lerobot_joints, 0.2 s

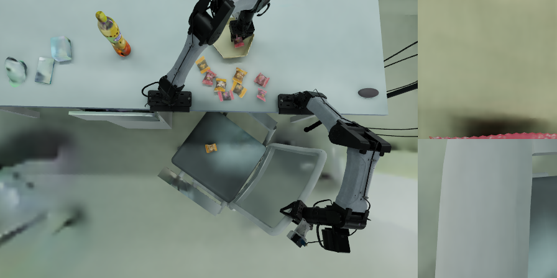R joints 174 133 120 -62 27 30, -502 -180 110, -20 47 -86, 67 71 24, 35. L joints -46 133 108 -65 1 -60, 308 -11 22, -2 1 -100, 24 -97 -1, 52. Camera -254 200 850, 8 -8 -99, 0 -100 8
{"right_j1.pos": 174.3, "right_j2.pos": 132.8, "right_j3.pos": 120.1, "right_j4.pos": -61.6, "right_j5.pos": 26.8, "right_j6.pos": 30.0, "right_grip.pos": 37, "left_j1.pos": -45.8, "left_j2.pos": 133.4, "left_j3.pos": 107.7, "left_j4.pos": -65.2, "left_j5.pos": 0.5, "left_j6.pos": -60.1, "left_grip.pos": 54}

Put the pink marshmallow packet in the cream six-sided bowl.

{"right_j1.pos": 174.3, "right_j2.pos": 132.8, "right_j3.pos": 120.1, "right_j4.pos": -61.6, "right_j5.pos": 26.8, "right_j6.pos": 30.0, "right_grip.pos": 0, "left_j1.pos": -46.8, "left_j2.pos": 130.0, "left_j3.pos": 112.8, "left_j4.pos": -73.6, "left_j5.pos": 0.5, "left_j6.pos": -60.6, "left_grip.pos": 55}
